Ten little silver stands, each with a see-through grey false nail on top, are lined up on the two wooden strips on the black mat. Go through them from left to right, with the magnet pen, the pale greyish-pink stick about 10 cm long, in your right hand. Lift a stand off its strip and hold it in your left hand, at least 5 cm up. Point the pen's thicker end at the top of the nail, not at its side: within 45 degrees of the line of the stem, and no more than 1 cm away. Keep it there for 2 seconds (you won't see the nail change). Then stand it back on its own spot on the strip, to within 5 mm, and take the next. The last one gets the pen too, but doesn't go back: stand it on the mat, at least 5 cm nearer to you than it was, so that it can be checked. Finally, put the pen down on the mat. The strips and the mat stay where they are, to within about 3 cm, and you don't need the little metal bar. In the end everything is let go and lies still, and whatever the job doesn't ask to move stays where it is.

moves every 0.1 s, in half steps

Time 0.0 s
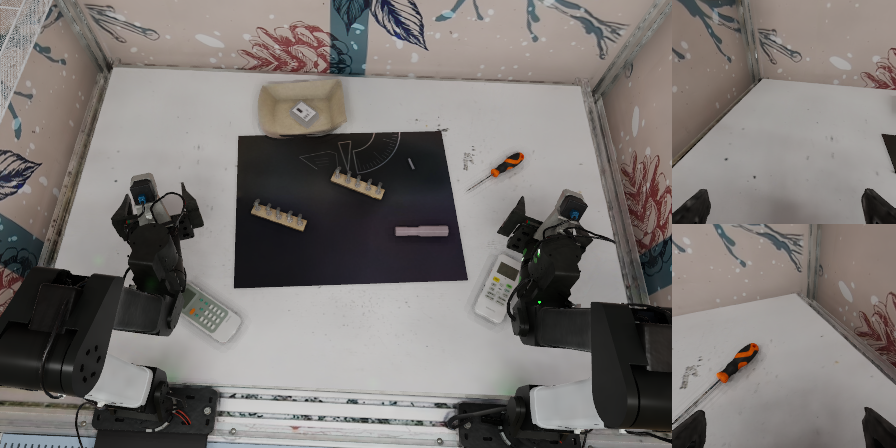C566 R601698346536524590592504462094 L422697353472518594596506528093

R487516511488492497460 L521508487494508500460
R473530523474486493460 L539514474488518499460
R445538551455470480465 L580514462480536499460
R418540574440458469486 L608510460478548497464
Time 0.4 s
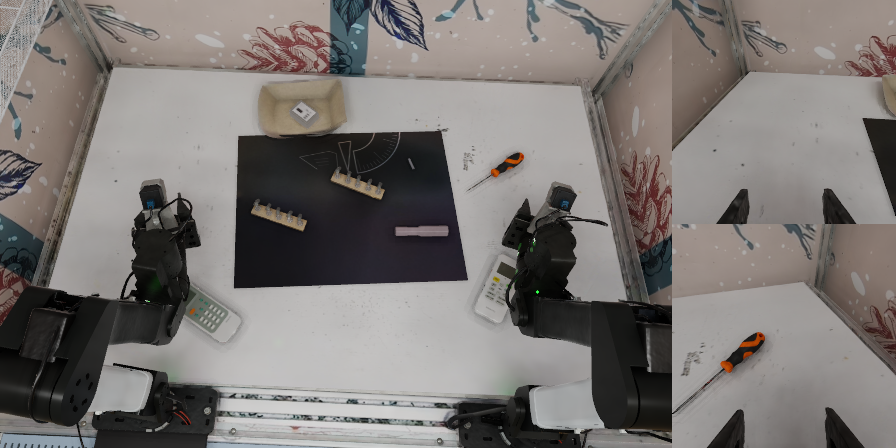C566 R597700351531532589595496468044 L429697349481522596598507518037

R396542573426444460493 L636506467474562495473
R387552556416438454500 L646516470470568494491
R385558522411434449500 L636542469462566496500
R386558498407430447500 L628556469460562498500
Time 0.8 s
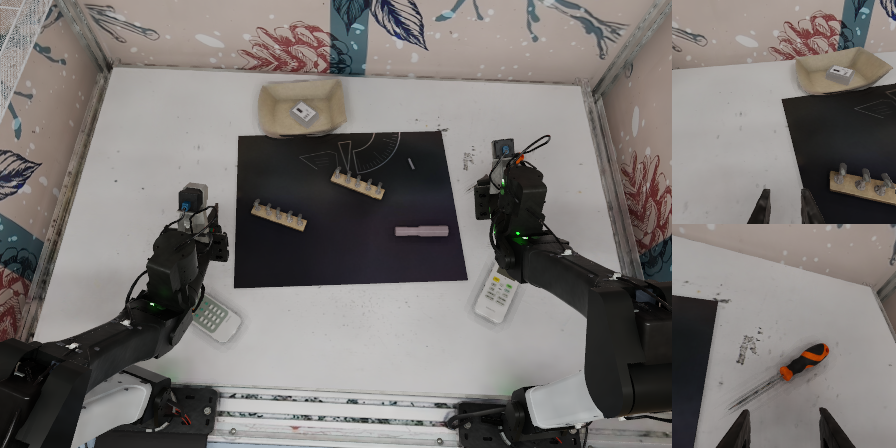C566 R579701365515555582596471503041 L450698345513534593599505485019

R391550470407428445500 L596554471466550498500
R396540453409424445500 L569542476476538499500
R403532431409422447500 L541518486488522497500
R410526417409420447500 L528500495496514498500
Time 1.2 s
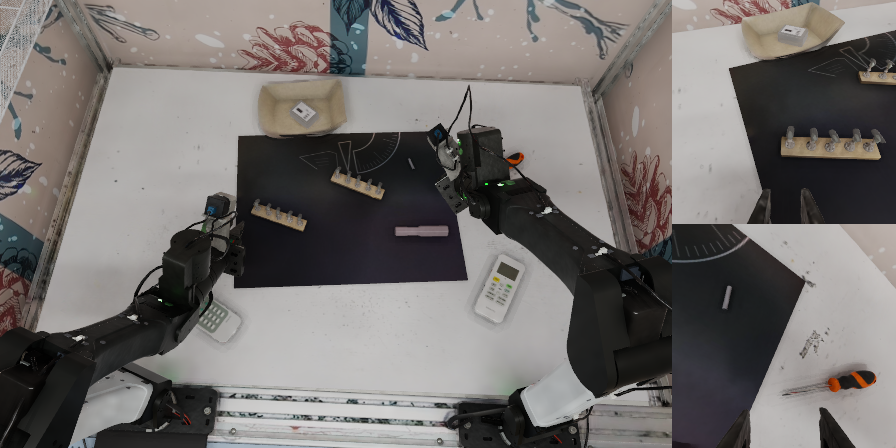C566 R561701365505579561577458548041 L459706341528546584595501468019

R421520404411420447500 L516482509504508496500
R430516392411418447500 L507470516510502495500
R444518387411420447500 L505470518510502495500
R456518386409420445500 L505472516510502495500
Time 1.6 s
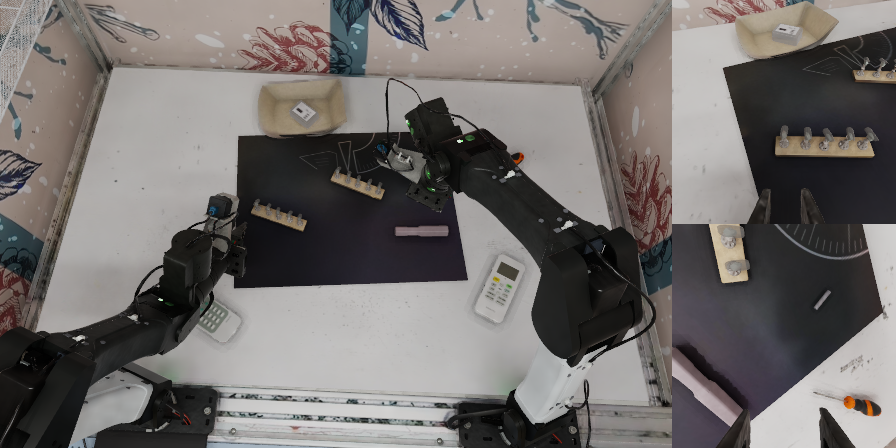C566 R546700358508594533540467585041 L460706341529547584594501467019

R468528392415426447500 L505472516510502495500
R475534397419432450500 L507472514510502495500
R493532411432446458500 L507474514510502497500
R506524426446460465500 L505474514510502497500
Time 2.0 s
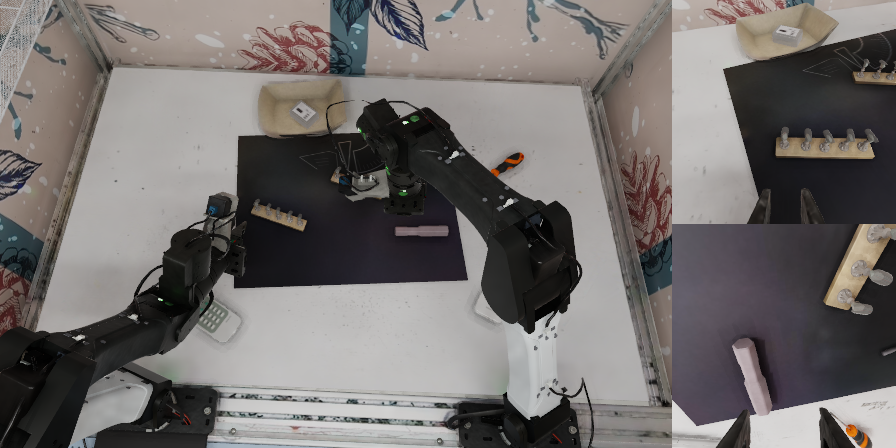C566 R537706350519598508507491599041 L460706341529546584594500467019

R521510443461476474500 L505474514508502496500
R524498455473486481500 L505474514508502496500
R517496473485490487500 L505474514508502496500
R511498485490492491500 L505476512508502496500
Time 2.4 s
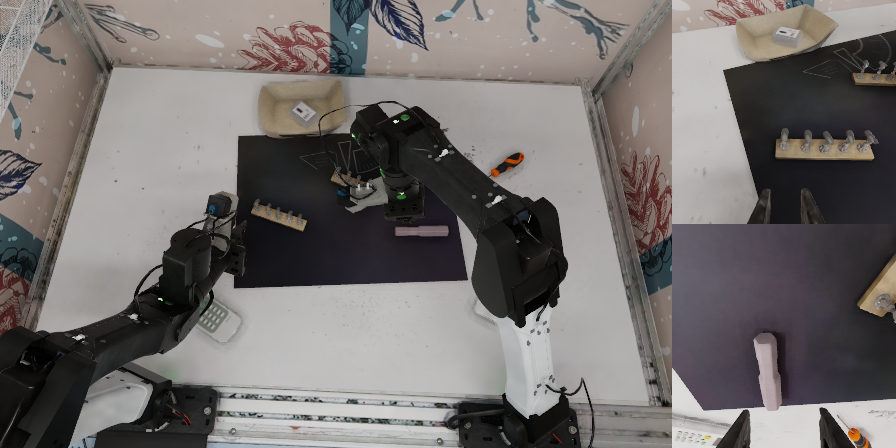C566 R538707348523597502501498600041 L460705341529546584594500467019

R509500486492494494500 L505476512508502496500
R509500484492496494500 L505476512508502496500
R509500484492496492500 L505476512508502496500
R511500483490496491500 L505476512508502496500
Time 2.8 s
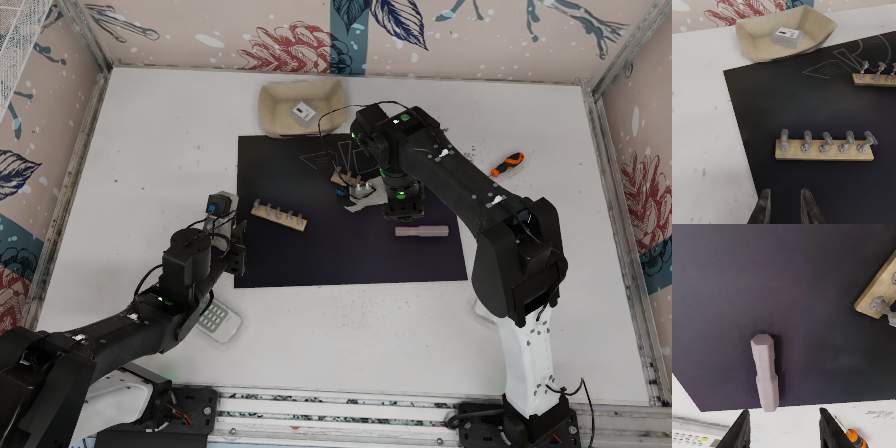C566 R538707348522597503500497600041 L460705341530546584594500467019

R511500481490496491500 L505478510508502496500
R511500481490496491500 L504482508508502498500
R511500481490496491500 L502488504
R511500481490496491500 L502492504
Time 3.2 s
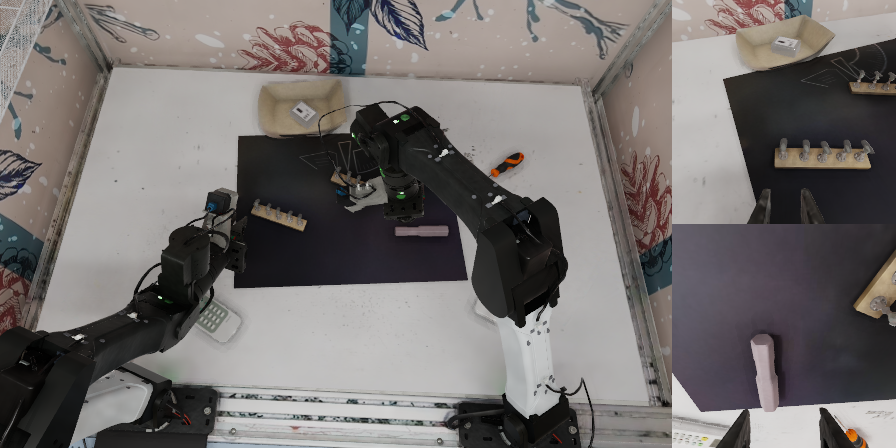C566 R538707348523597503500497600041 L460703342531543585594500466019

R511500481490496491500 L502494502
R511500481490496491500 L500494502
R509500482490496493500 L500496502
R505500488494498496500 L500496502
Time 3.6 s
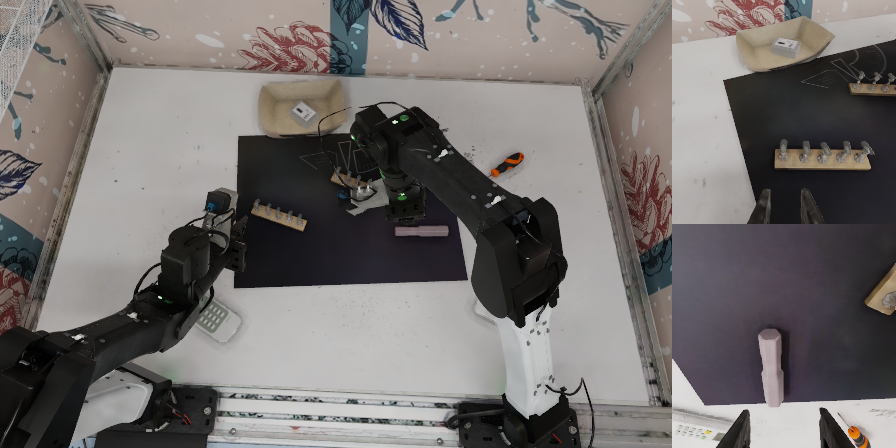C566 R538706347525597501499499600041 L460703342531543585594500466019

R502502492494498498500 L500496502
R502502494 L500496502
R502502494 L500496502
R502502494
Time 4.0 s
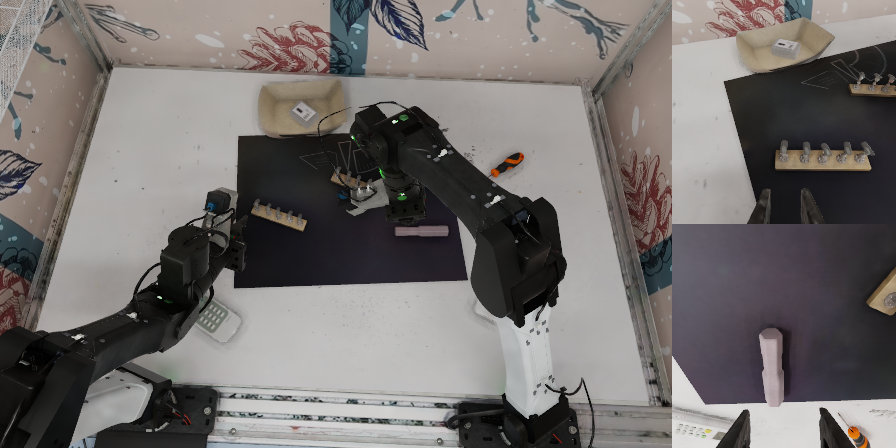C566 R539706347525597501499500600041 L460703342531542585594500466019

R502500494
R502502494
R502502494
R502502492
R502502492
R502502492
R507506486 L498520494496500500500
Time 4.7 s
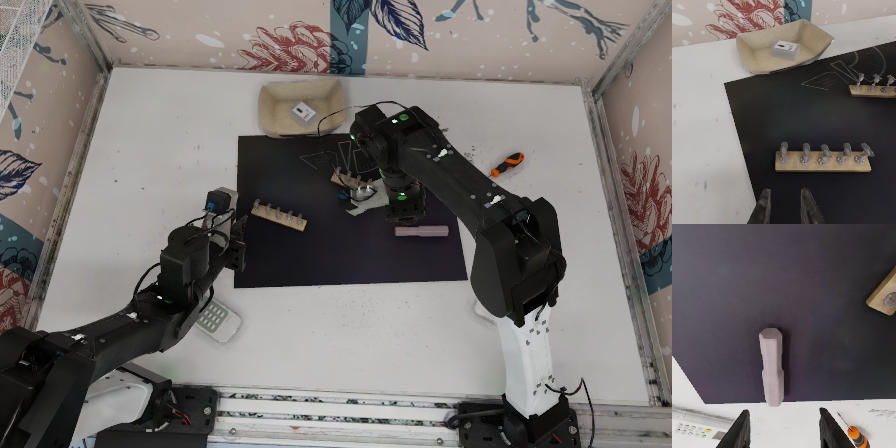C566 R538706347525597501499500600041 L461702343531542585594501466019

R509508478498500498500 L495540490492500502500
R509550472494500496500 L496562498492500502500
R505582472494500496500 L498576504494502502500
R499578488 L507562522500502498500
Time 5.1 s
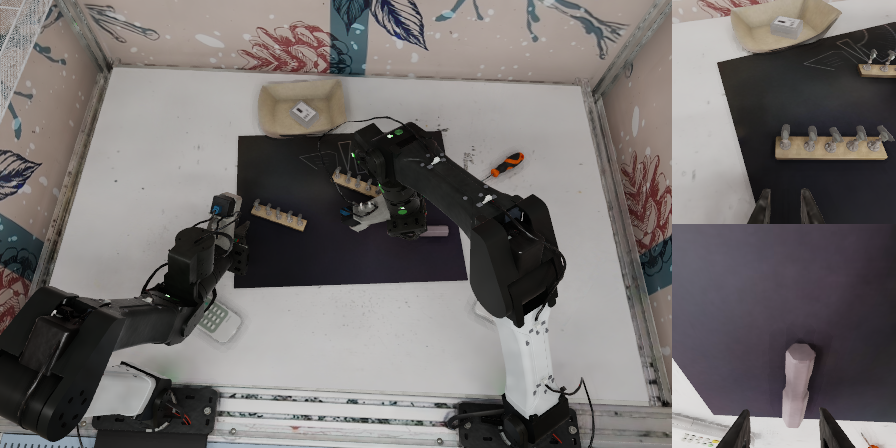C566 R541715341529596495498506600041 L460713343530548582594500466019

R494568502506502502500 L514534537510504495500
R493550510506502502500 L520506545516504493500
R496538508504502502500 L521496549516502495500
R498526504 L518490541512502495500
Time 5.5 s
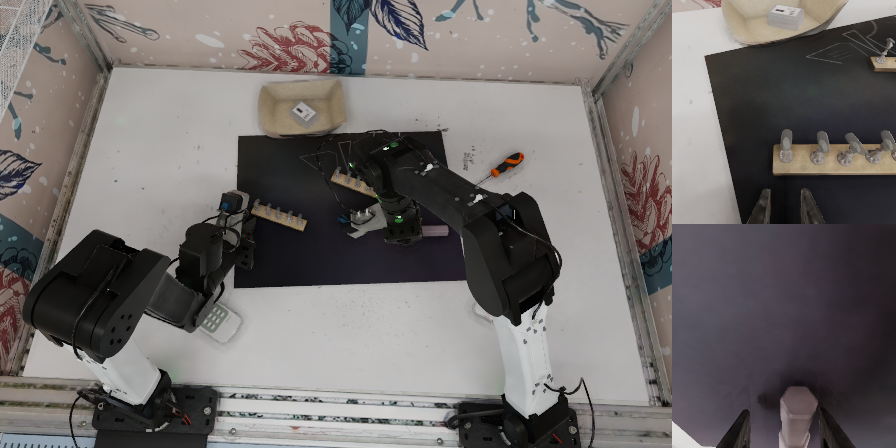C566 R540721342527596497497504600041 L462718349531546583594500465019

R500518500 L514496533508502496500
R498506506504504502500 L509502518
R493500512506504502500 L505508510
R495500510 L500508500
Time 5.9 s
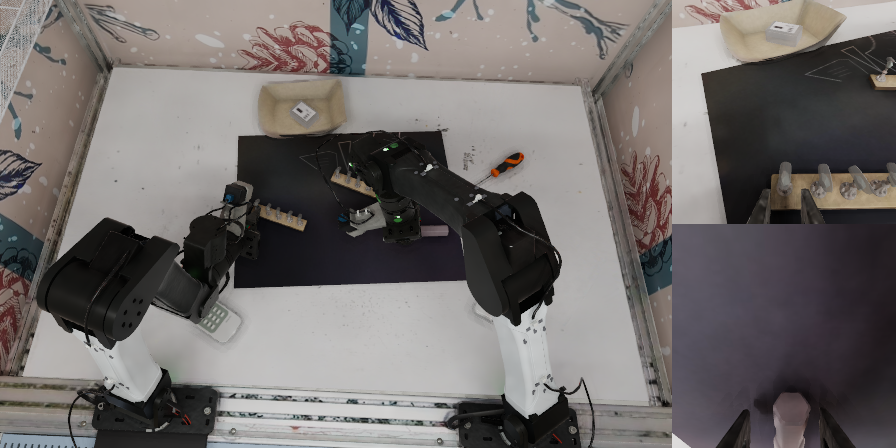C566 R539722343527596498497503600041 L464717354533542585593500464019

R496500508 L498508498
R498500508 L498508496
R498500506 L500508496
R498500506 L500508496
R498500506 L500510496
R498500506 L500510494
R498500506 L498510494
R498500506 L498510494
R498500506 L498510494
R498500504 L498510494
R498500504 L498510494
R498500504 L498510494
L498510494
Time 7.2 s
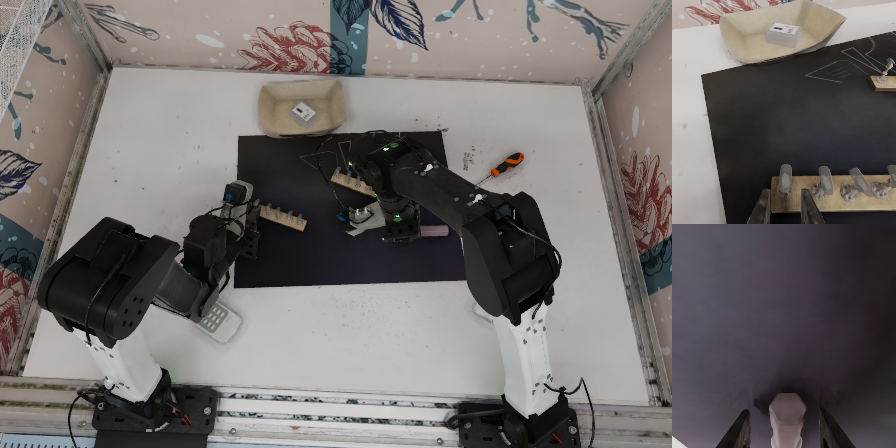C566 R539722344526597499498502600041 L464717354533541585593500464019

R498500504 L498508496
R498500504 L498506496
R498500504 L498506496
L498506496
L498506496
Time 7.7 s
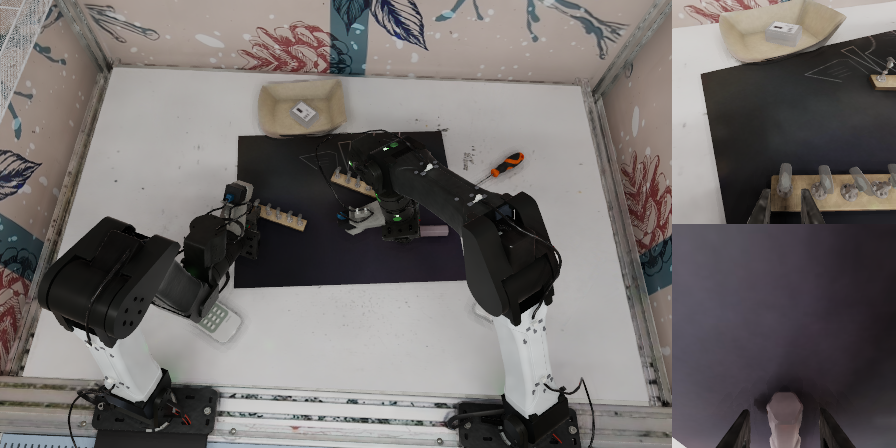C566 R539722344526597499499501600041 L464717354533541585593500464019

L498506496
L498506496
L498506496
L498504496
L498504496
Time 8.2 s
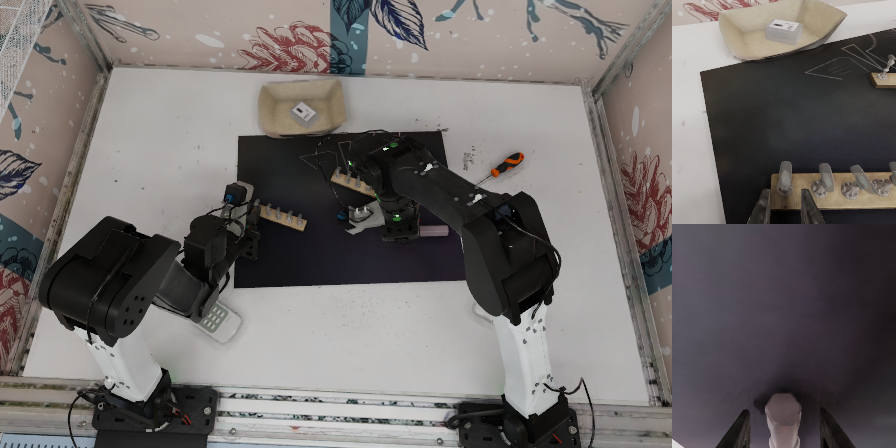C566 R539722344526597499499501600041 L464718354533542585593500464019

L500502496
hold
hold
L500502496
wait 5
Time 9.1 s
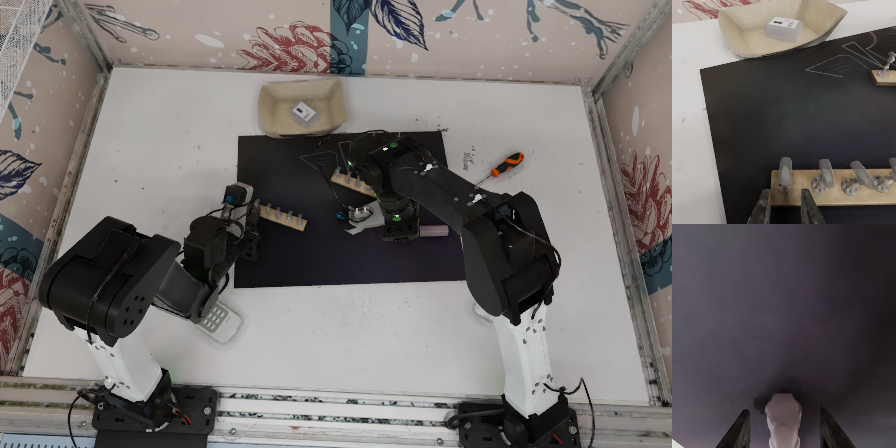C566 R539722344526597499499501600041 L464718353533542584593500464019

R500500500500498500468 L500502504
R500500500500498500468 L502506508
R500500500500500500483 L505506514
R502500500498500500490 L509504520
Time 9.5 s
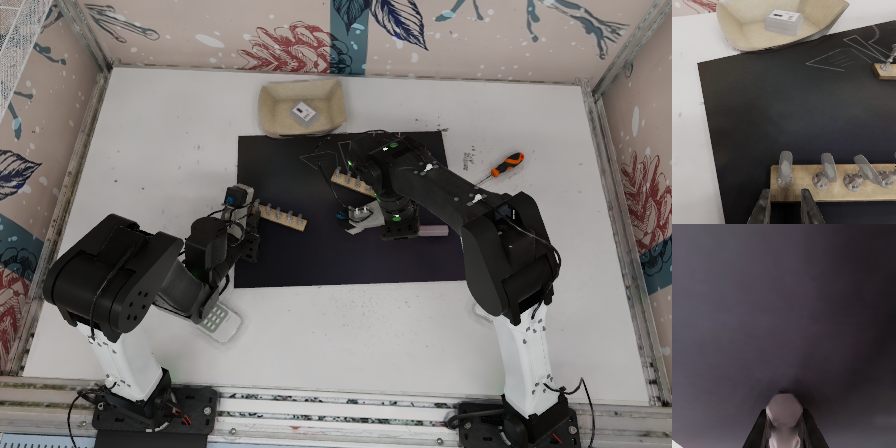C566 R539722344526597500499501600019 L464720353533544584593500464019

R500468494498500502490 L509494524
R499436488496500506490 L509492524
R490396493499510516490 L505496516
R482364501505520526490 L503498512
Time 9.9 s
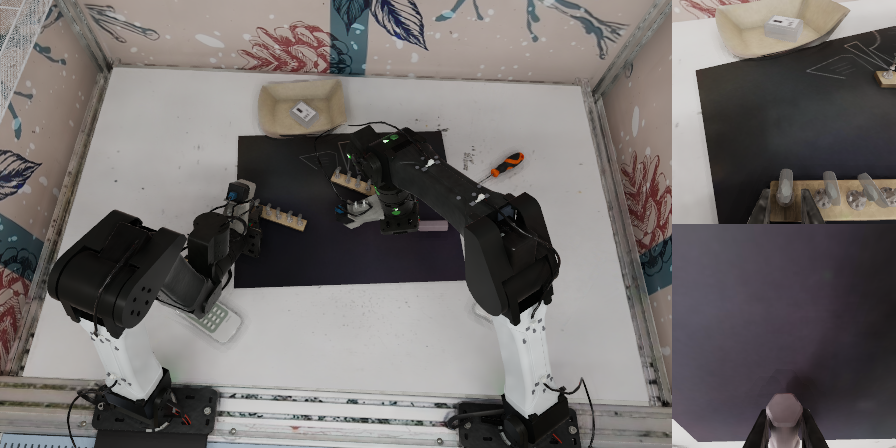C566 R537716346524597500500500600019 L465719355533543584593500464019

R443356525517538555490 L503498510
R406360539524550581490 L503498510
R386392540517558597490 L501498510
R372420543510558607490 L502498508
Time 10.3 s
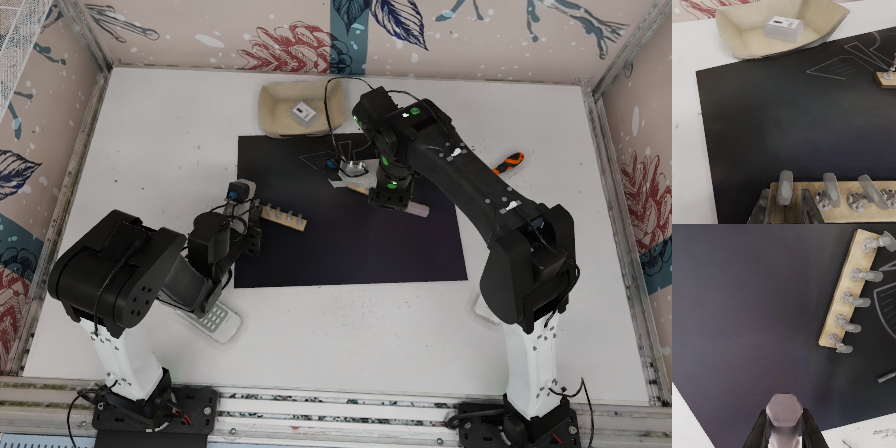C566 R525700351493599508523494597019 L465719356533542584593500464019

R359418555506552618490 L502498508
R354406564505544626490 L502498508
R358398577499534632490 L502498508
R361394585497524636490 L502498508
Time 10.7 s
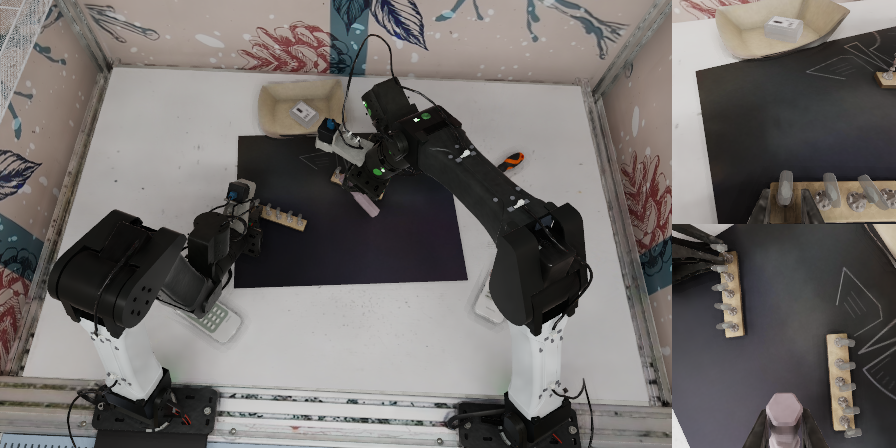C566 R507696359448584514545514588019 L465719356533542584593500464019

R384380576495504640490 L504498508
R405376563493486640490 L502500506
R439394527493466626490 L500504502
R466408492498450614490 L500506500
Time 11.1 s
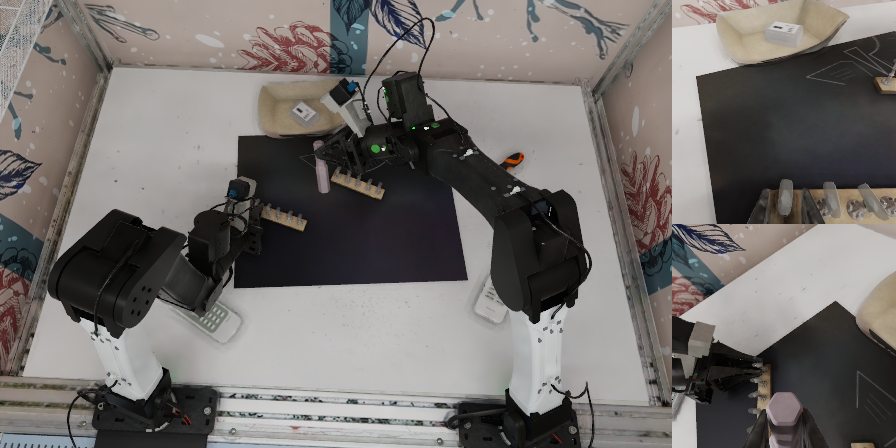C566 R495688369410542512532544584019 L465718357533541585593500464019

R476406455510450585490 L500506500
R477398435521454561490 L500506500
R487404445526468539490 L500506500
R492416460525476527490 L500506500
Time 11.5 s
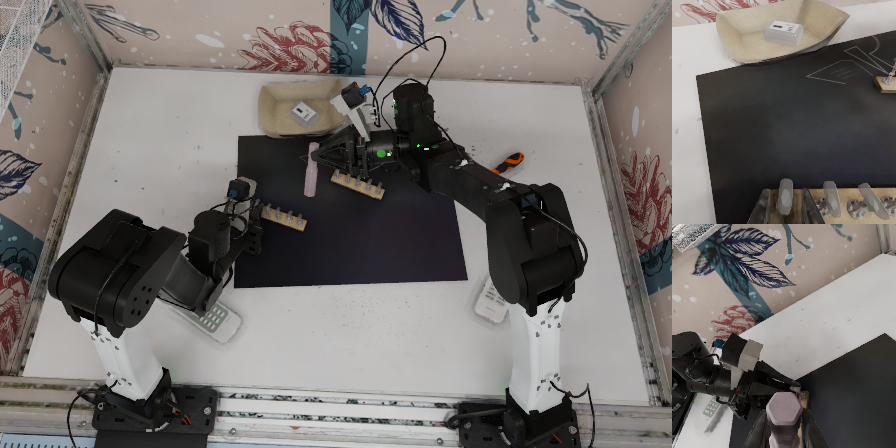C566 R493684365402517499508551586019 L465718357533542585593500464019

R495436480521486519490 L500504500
R496452496517492513490 L500504500
R498458498515494511490
R498462496516494509490
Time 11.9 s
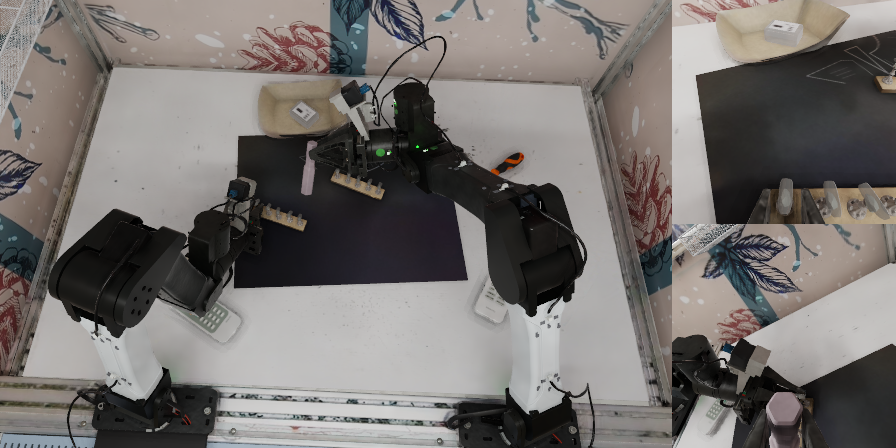C566 R492682365401515498506549587019 L465719357533542585593500464019

R498462496516492509490
R498462496514492509490
R498464494514492509490
R500468492512492509490
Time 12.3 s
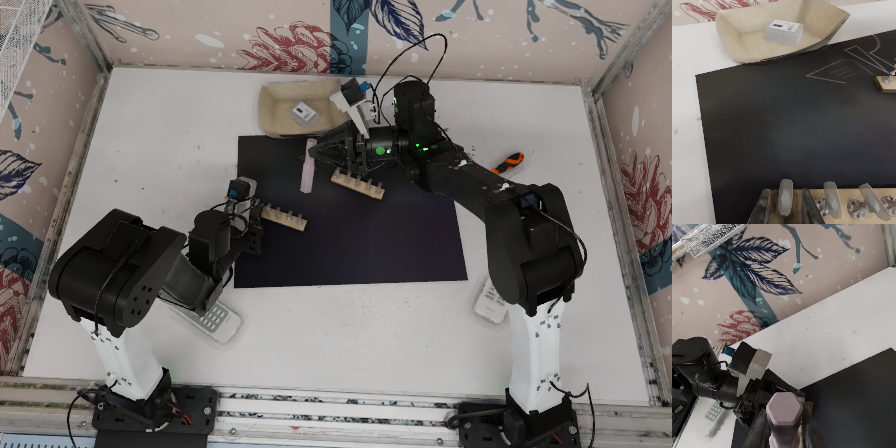C566 R492681366401514498505548588019 L465719357533542585593500464019

R500470492512494509490
R500470492512492509490
R500470492512492509490
R500472492512492509490
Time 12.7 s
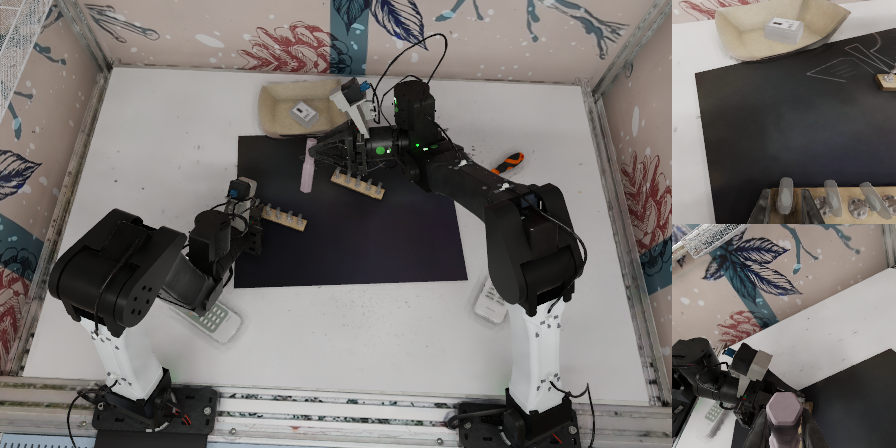C566 R492681366401514498505548588019 L465719357533542584593500464019

R500472492512492509490
R500472492512492509490
R500472492512492507490
R501474490512492507490
R500474492512494507490
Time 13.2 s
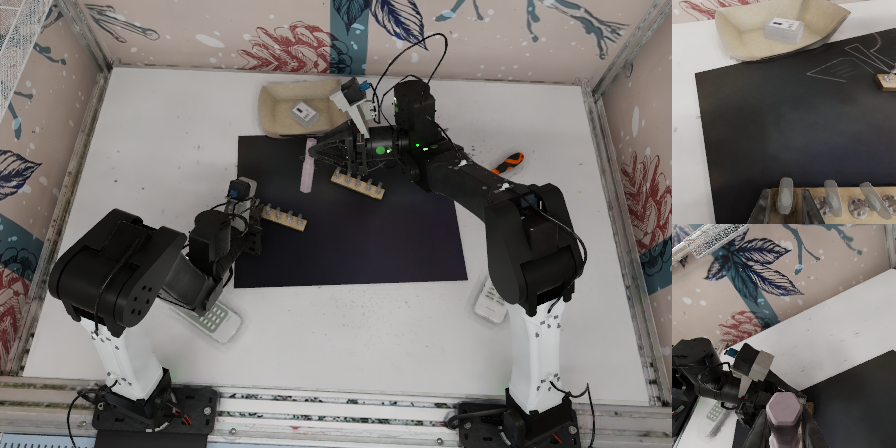C566 R492681365401514498504548588019 L465719357533542584593500464019

R500474494512494507490
R500476494512494507490
R500476494510494507490
R500476494510494507490
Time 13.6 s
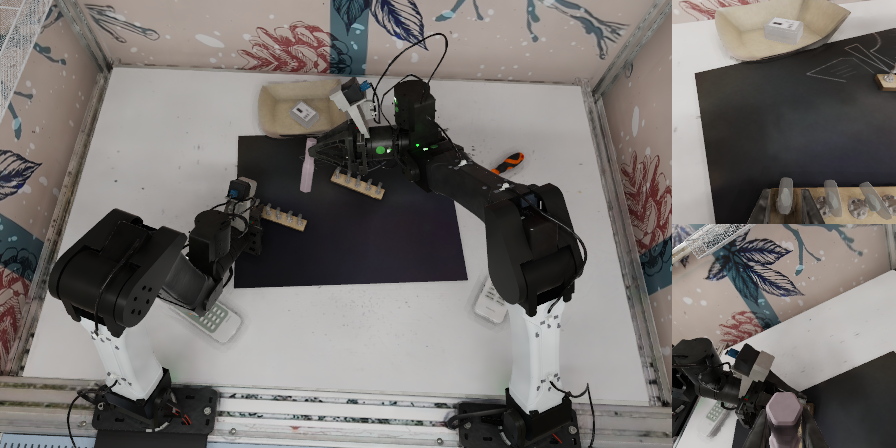C566 R492680365401513497504547588019 L465719357533542584593500464019

R500476494510496507490
R500478494510496507490
R500478494510496505490
R500480494508496504490
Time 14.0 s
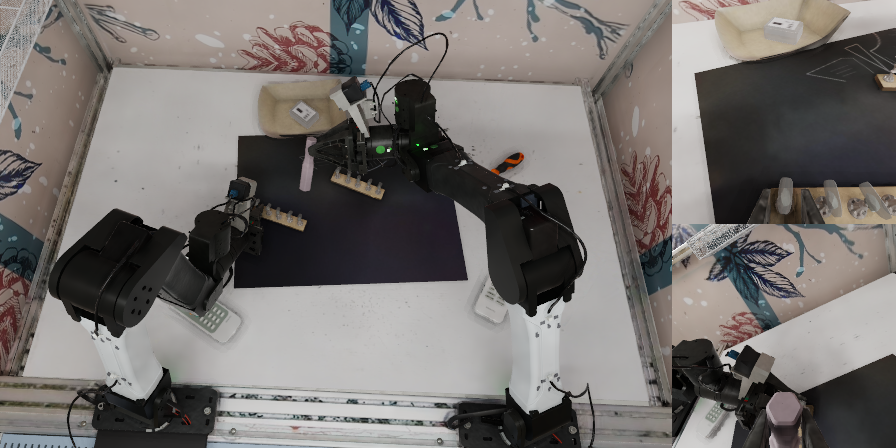C566 R492680366401513498504546589019 L465719357533542584593500464019

R502482492508496504490
R500482492508496504490
R500482492508496504490
R500482492508496504490
R500482492508496504490
R500482492508496504490
R502482492506496504490
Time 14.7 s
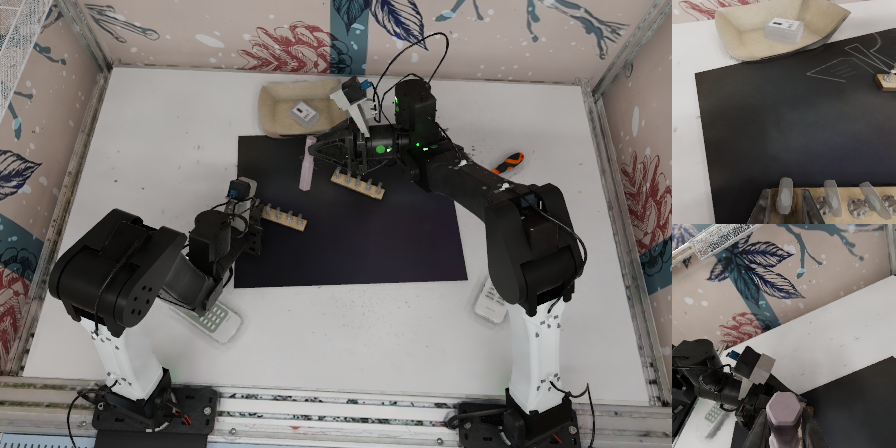C566 R492679366401512497503545589019 L465719357533542584593500464019

R502486492504496502490
R502488494
R502490496
R502490496
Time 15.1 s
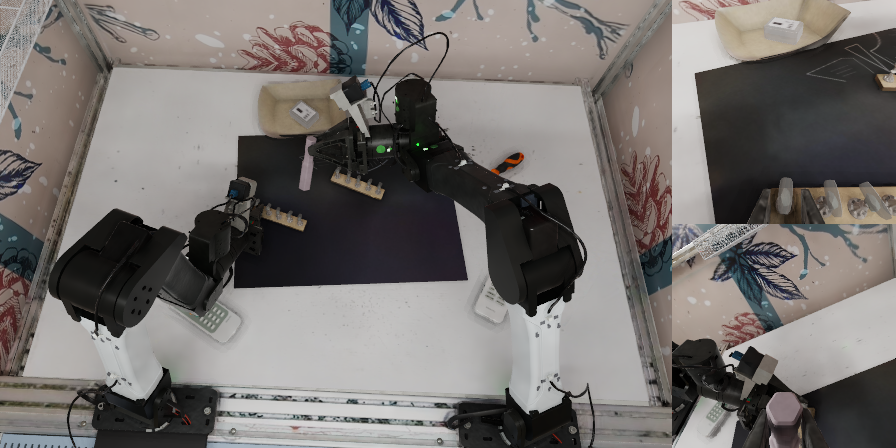C566 R492679365401511496502545590019 L465719357533542584593500464019

R502490496
R502490496
R502490496
R502490496
R502490496
R502490496
R502490498 L500500500500500500487
R502492498 L500500500500500500487
R502490498 L500500500500500500494
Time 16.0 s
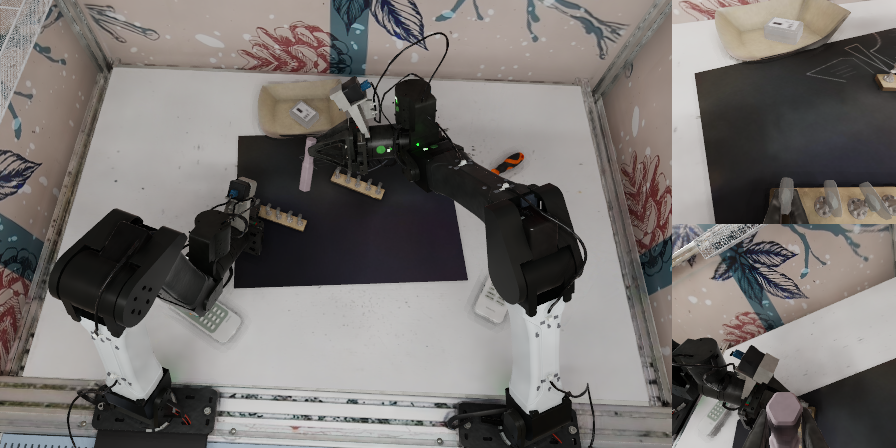C566 R492679365401511496501545589019 L465719357533542584593500464005

R502490498
R502490498 L500474500502500500500
R502490498 L500448502504500498500
R502490500 L519420485502500500507
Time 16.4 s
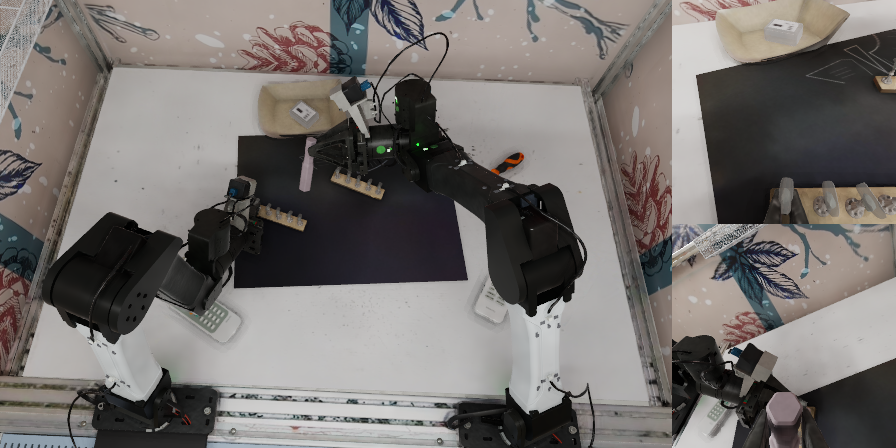C566 R492679365401511496501545589019 L465718356533543584593500464005

R502490500 L540400470500498504500
R502490500 L578448456492498508500
R502490500 L599512451483496513500
R502490500 L574556458477490515500
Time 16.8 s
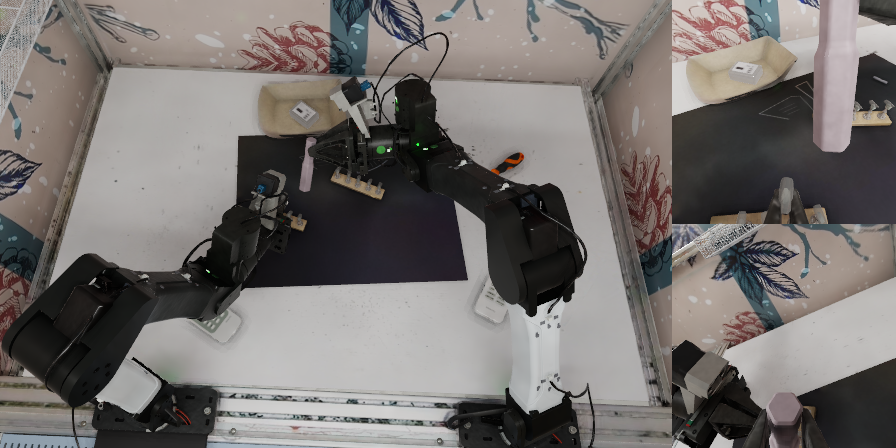C566 R492679365401511496501545589019 L483705350538541583591501458005

R502490500 L542554470481486515500
R500490500 L510508505496484502500
R500494500 L504472532509486490500
L502470534509492488500
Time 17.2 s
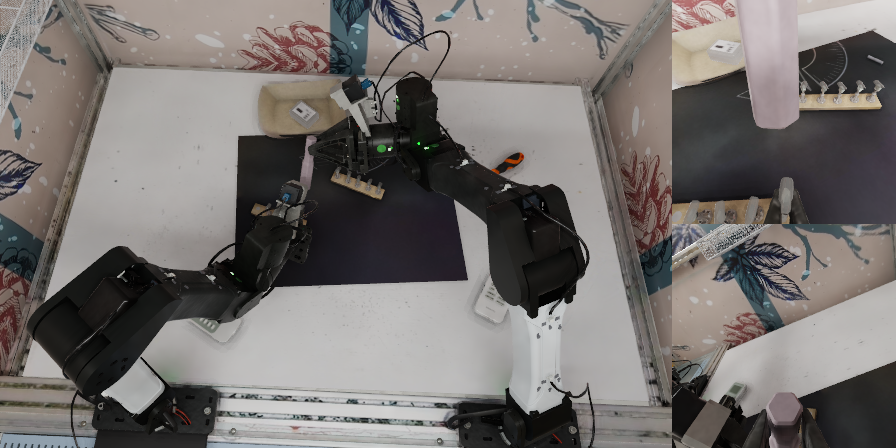C566 R492678365401511496501544590019 L488709348534546582592503461005

L503474528509494490500
L499478520506496492500
L499482514506496494500
L495490510504496496500
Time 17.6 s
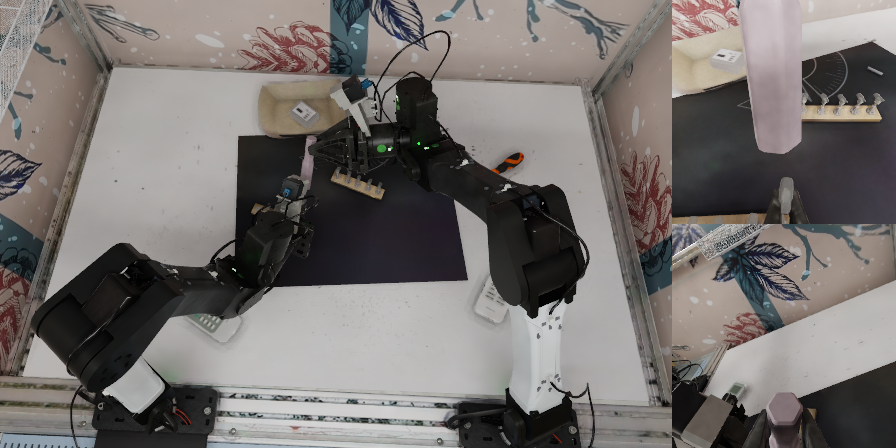C566 R492678365401511496501544590019 L489707350534543583592501462005

L491494510502496498500
L492494508
L492492508
L492492508
L492492508
L492492508
L494492508
